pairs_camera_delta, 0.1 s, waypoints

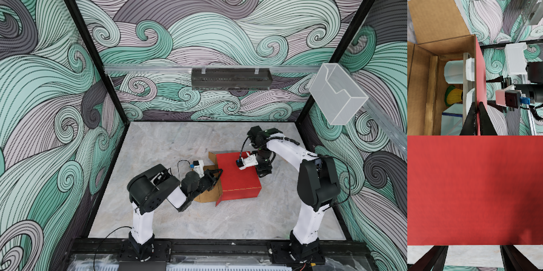R 267 164 892, 5 64 76, -9 -76 65, 69. L 78 175 875, 74 -38 55, 21 -65 -73, 6. Camera 884, 0 -65 -76

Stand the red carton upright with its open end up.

R: position x=+10 y=-14 z=-16 rotation rx=+0.3 ry=+0.5 rz=+0.4 grip=-3 | L: position x=+0 y=+0 z=+0 rotation rx=+0.2 ry=+0.2 rz=+0.1 grip=-6
